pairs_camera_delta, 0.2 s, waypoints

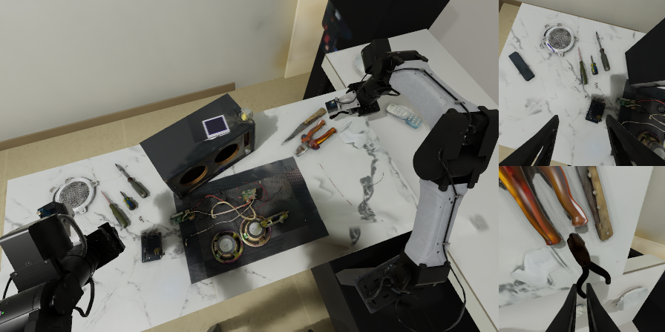R 333 -183 794, -3 21 98, -24 -95 20, 15. L -331 164 530, -29 -6 96, 84 -50 22, 67. Camera 720, 0 -41 -91

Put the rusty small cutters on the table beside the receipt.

R: position x=+12 y=-14 z=+15 rotation rx=-1.2 ry=-0.9 rz=-1.3 grip=-15 | L: position x=-3 y=-1 z=-9 rotation rx=+1.6 ry=-1.5 rz=+0.2
